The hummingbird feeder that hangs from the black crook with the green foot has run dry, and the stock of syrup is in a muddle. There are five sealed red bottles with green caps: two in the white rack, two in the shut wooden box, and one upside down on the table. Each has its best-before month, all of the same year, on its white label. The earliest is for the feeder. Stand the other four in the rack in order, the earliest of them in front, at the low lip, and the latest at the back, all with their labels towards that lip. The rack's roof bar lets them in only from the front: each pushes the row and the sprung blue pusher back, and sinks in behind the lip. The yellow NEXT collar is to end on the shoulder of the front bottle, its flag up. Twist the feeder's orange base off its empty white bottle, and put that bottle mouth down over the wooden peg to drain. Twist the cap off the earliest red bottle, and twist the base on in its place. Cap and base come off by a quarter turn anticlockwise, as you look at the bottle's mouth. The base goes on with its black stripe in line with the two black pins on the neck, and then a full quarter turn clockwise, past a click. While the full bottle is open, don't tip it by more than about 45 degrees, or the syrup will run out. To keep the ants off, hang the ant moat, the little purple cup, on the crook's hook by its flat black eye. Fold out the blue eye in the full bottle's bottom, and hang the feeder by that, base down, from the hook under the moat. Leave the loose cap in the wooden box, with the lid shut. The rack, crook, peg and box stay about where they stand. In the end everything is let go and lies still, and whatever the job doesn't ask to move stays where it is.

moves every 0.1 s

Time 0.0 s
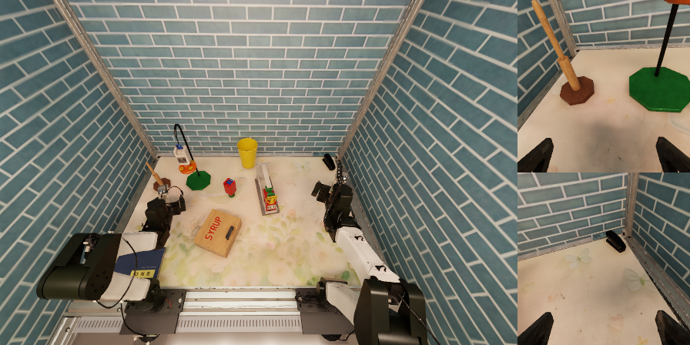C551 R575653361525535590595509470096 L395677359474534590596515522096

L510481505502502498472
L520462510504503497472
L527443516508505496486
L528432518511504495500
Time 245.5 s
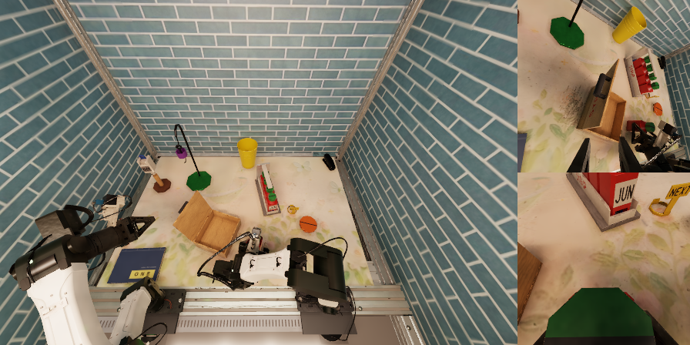C551 R497689313521557580597500475068 L413635311542556571581441498026

R499498501
hold
R501501500500500500468
R501500500500500499468
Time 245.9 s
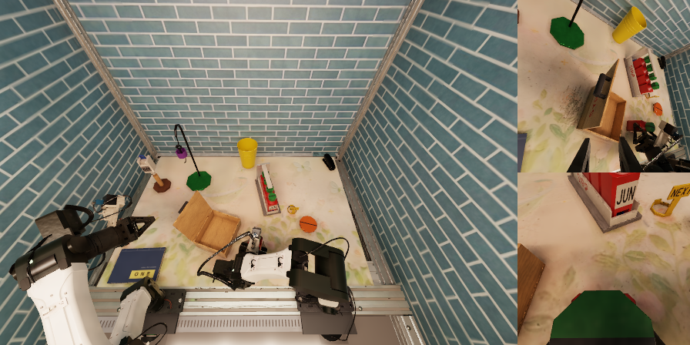C551 R497688313520557580597501475053 L413635311542556571581441498026

R500500500500500500484
R501500500500500499492
R501500500500500500491
R501500500500500500491
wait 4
R501483500500500499490 L518489506494495496540
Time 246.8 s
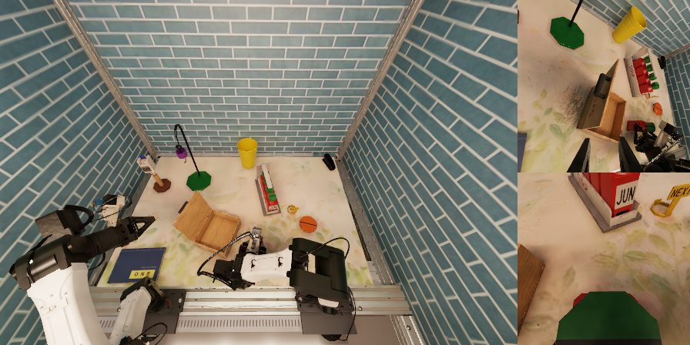C551 R497688313520556580597501475046 L413635311543557570580440499036

R501465501500500498490 L536477512489491492540
R500458506502496498490 L543475516486491490520
R498458511505492499490 L530477522486484489500
R500466513506489497490 L518488527484480490500
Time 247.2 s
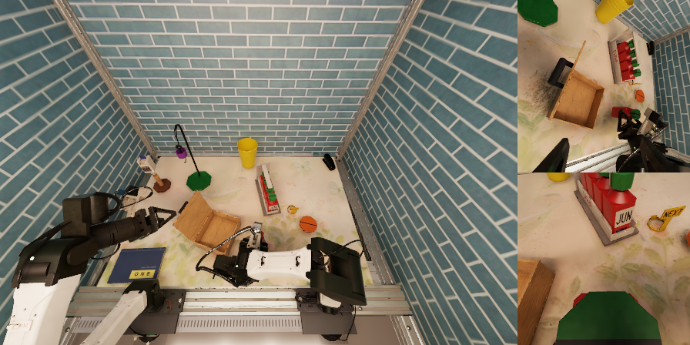C551 R498678314517556581598502479046 L431629311552562559575434503066

R499469516509486496490 L522496527482484490500
R494469519510483497490 L528495525483488491500
R490470519510483499490 L526493522487491492500
R486468520511481500490 L529492522487492491500
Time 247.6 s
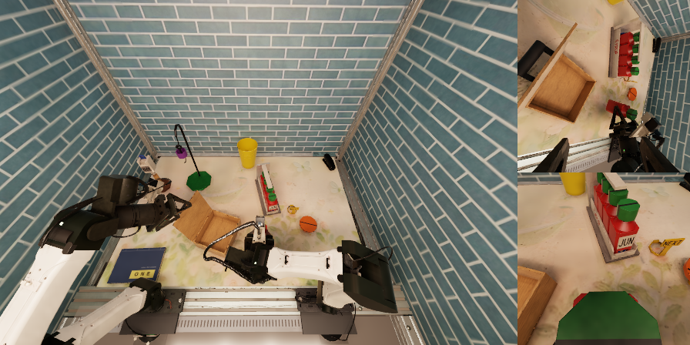C551 R501671318507551586600498493046 L441630317555569547569431522066

R483467521511479501490 L531493522486493490500
R483472518509482501490 L527493519489495491500
R482470518510480502490 L530494520488496491500
R479469518510477503490 L534495520486497489500
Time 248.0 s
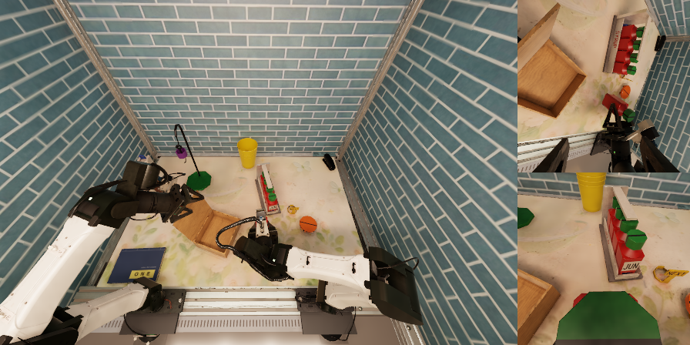C551 R502666323496545589600494507046 L449631322557572539564431534066

R481474515508480504490 L530495516488499490500
R479469516510478505490 L532498518486499489500
R476467517511476505490 L534499518484500488500
R478472513509479505490 L530496515488500490500
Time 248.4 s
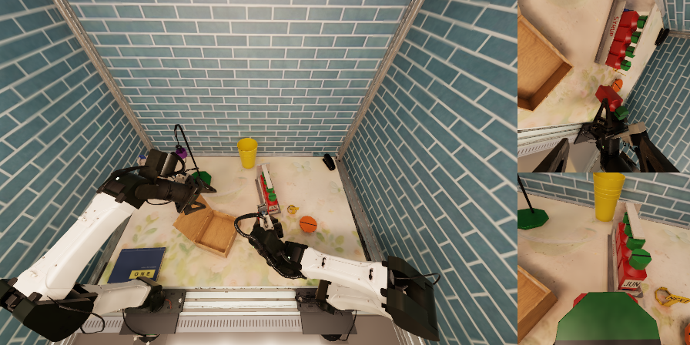C551 R503663327483541590597490523046 L458632328563572528557432545066

R478469515510477506490 L531501517485501490500
R476467515511474507490 L533502518483501489500
R477470511510477508490 L527499515487501490500
R477467512512475508490 L527506516484501490500
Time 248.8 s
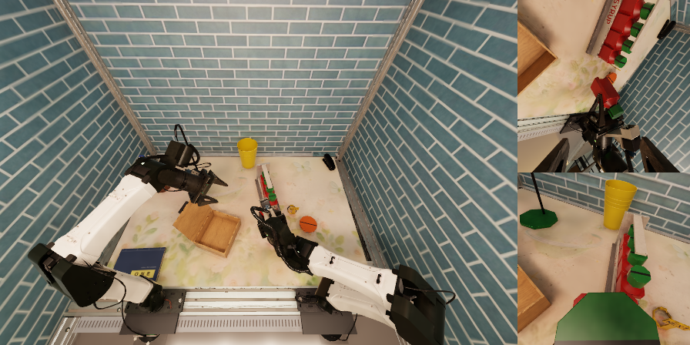C551 R505661333472539588592486535046 L467634335570570517552435555066

R475464513514472508490 L527507518482501489500
R476466510513476509490 L523502516486500490500
R476466511513474508490 L524509518483501490500
R473467512514471508490 L525510519481501489500
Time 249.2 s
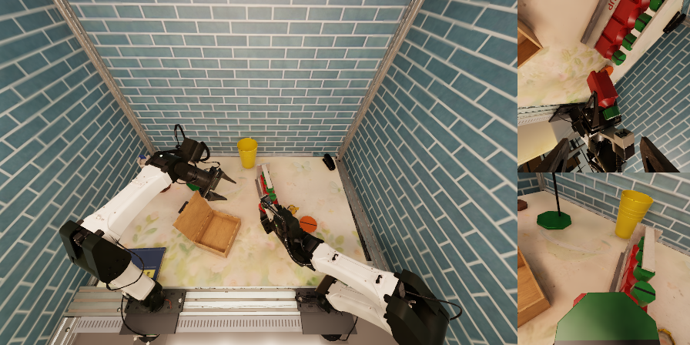C551 R505660337457537582584483552046 L475637341576565504547440565066

R475469510513475508490 L521505517485501490500
R476462513516474508490 L520512518482501490500
R473452514519471509490 L520513520480501489500
R474451512519474510490 L516507518484501491500
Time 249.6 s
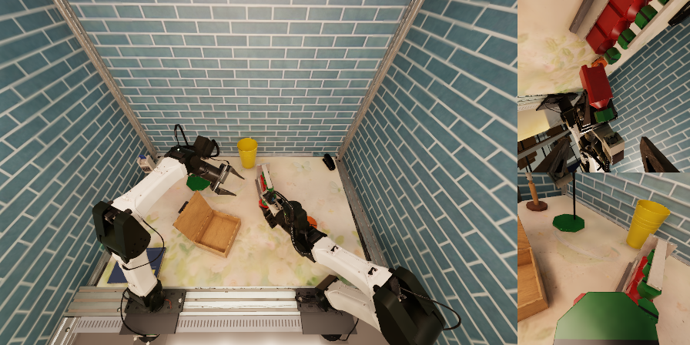C551 R505660342444535575575482564046 L482642348582557494543447573066

R476450515520474510490 L514514520482501491500
R476451514522471509490 L513517520479501490500
R477454511520474508490 L511512518482500491500
R481457511520476507490 L507519517481501492500
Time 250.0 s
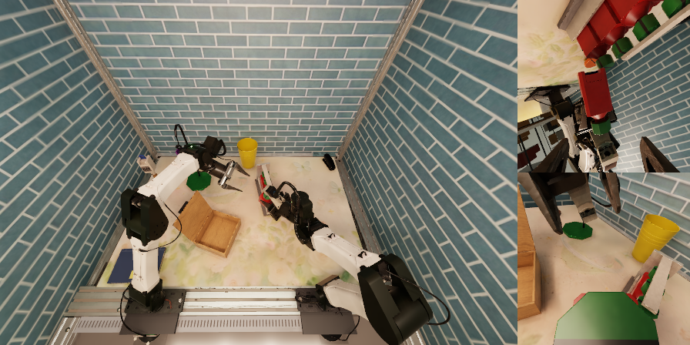C551 R505658347432530567564480574046 L487647356586549485540455580066

R480459508520476507490 L503518514481501492500
R482462510520477507490 L502515515483502491500
R485464509518480506490 L501516512484502492500
R484464504517483506490 L500511505488501495500
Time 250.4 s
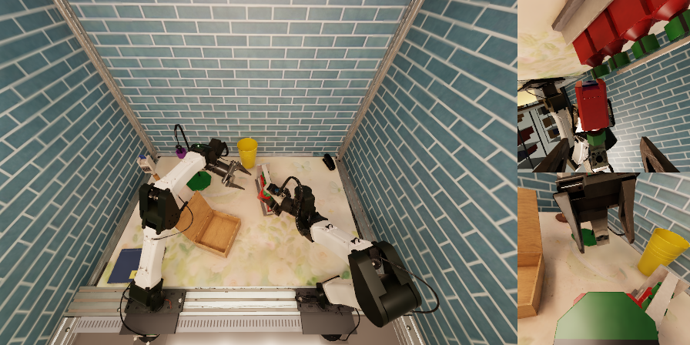C551 R504657350423525559554476581046 L488653362589541479538462584066

R485468503515484506490 L499504498491501496500
R486472505514485506490 L498499495494501496500
R489476507513486505490 L498498495495501496500
R489477507513487505490 L497499496495501497500
